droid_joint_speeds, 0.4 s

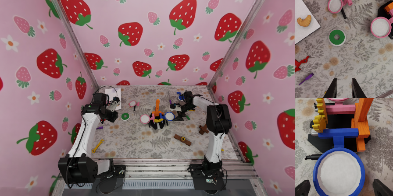R joints 8 120 86 -53 -44 -87, 377 -139 62, -6 69 -72, 100 8 0, 95. L joints 2 74 71 -65 14 25, 287 276 203, 39 -23 -89, -45 -89 3, 24. Camera -118 62 886, 63 0 -78, -1 -100 -1

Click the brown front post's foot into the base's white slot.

[-0.14, -0.18, -0.11, -0.06, 0.07, 0.31, 0.00, 0.00, 0.00, 0.00, 0.00, 0.00, 0.00, 0.75]
